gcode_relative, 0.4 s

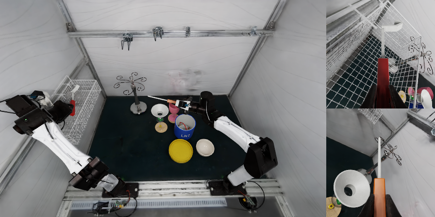R 387 -9 322, 44 89 -13, 69 -24 68, 18. L 288 507 404, 84 2 -54, 36 -77 53, 18. Camera -131 64 888, 64 -1 -77, -2 -100 0

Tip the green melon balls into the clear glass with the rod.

T1 G91 G1 X-21.4 Y58.6 Z-15.0 A-2.7 B-15.8 C12.4 S0.0
T2 G91 G1 X0.1 Y0.0 Z-9.9 A0.0 B0.0 C0.0 S0.0
